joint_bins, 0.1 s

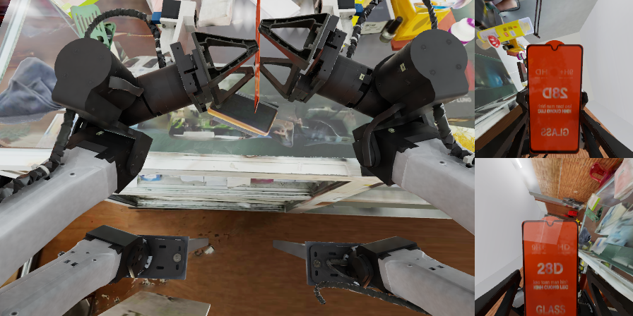R joints 15 76 32 52 -53 84, 298 -8 277, 36 93 9, 25 0 -97, 93. L joints -15 69 28 50 53 -83, 276 16 275, 36 -93 8, -24 -1 97, 73. Camera 50 20 556, 30 1 -95, 4 -100 0

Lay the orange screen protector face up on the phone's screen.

128 128 128 128 128 128 254 128 128 128 128 128 128 189
